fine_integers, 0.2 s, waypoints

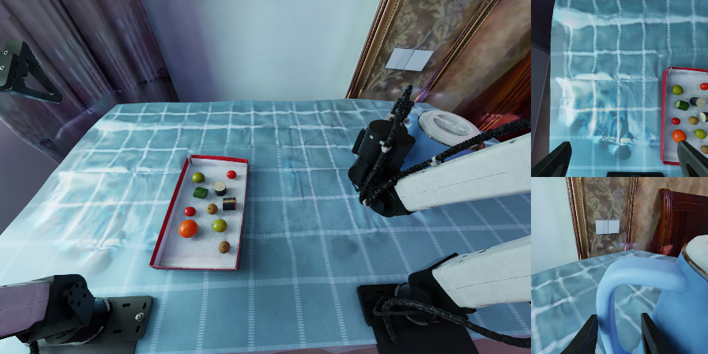R 350 -336 153, 77 -64 -7, -64 -77 7, 39. L 271 352 301, 45 0 -89, 0 -100 -1, 94. Camera -17 -5 462, 60 -4 -80, -4 -100 2
35020,-33636,15337,18853,-6080,17203,3944,27096,35206,30120,-30492,43,-7320,9400

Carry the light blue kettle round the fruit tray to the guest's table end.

35378,-34834,13316,18768,-7358,14773,3994,27093,35203,30125,-30492,44,-7323,9400
